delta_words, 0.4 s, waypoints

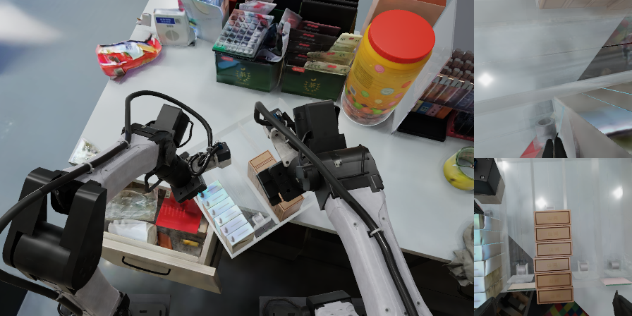R 94 668 281, -19 91 38, 86 -3 50, 91. L -79 816 297, 44 90 -7, 39 -26 -88, 0. Camera 860, 0 91 42, 100 0 0

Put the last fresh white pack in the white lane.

R left 3 up 11 away 1 tipaway 1 ccw 2 tipleft 1 open 1 L right 4 up 29 away 20 tipaway 6 cw 1 tipright 1
